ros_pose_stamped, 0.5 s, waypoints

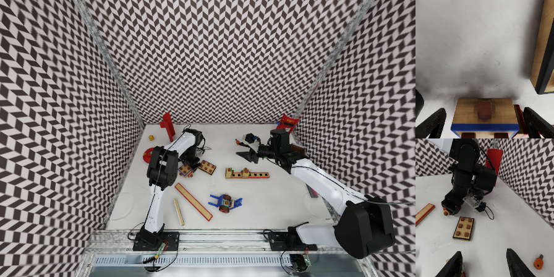R 355 -88 221, 41 82 -41, 91 -38 15, 52. L 366 188 26, -20 19 -96, -68 -73 0, 89. Camera -44 66 797, 63 1 -78, 0 -100 -1
right_pose: {position: {x: 0.3552, y: -0.0875, z: 0.2212}, orientation: {x: -0.676, y: -0.497, z: -0.485, w: 0.247}}
right_gripper: {position: 0.0516}
left_pose: {position: {x: 0.3659, y: 0.1877, z: 0.0256}, orientation: {x: -0.922, y: 0.363, z: 0.128, w: 0.051}}
left_gripper: {position: 0.0891}

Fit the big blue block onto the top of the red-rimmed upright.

right_pose: {position: {x: 0.3552, y: -0.0875, z: 0.2211}, orientation: {x: -0.675, y: -0.498, z: -0.485, w: 0.247}}
right_gripper: {position: 0.0526}
left_pose: {position: {x: 0.3659, y: 0.1877, z: 0.0276}, orientation: {x: -0.923, y: 0.361, z: 0.127, w: 0.049}}
left_gripper: {position: 0.0491}
